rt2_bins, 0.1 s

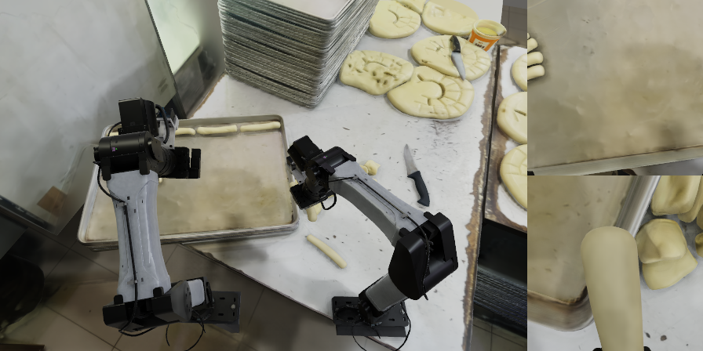R 271 -56 144, 13 8 -99, 47 -88 -1, 23. L 273 269 318, 48 -1 -88, 0 -100 1, 95. Camera -99 45 894, 52 3 -86, 3 -100 -1

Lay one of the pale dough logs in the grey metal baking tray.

0 137 149 128 128 128 118 202 128 128 128 128 128 128 0
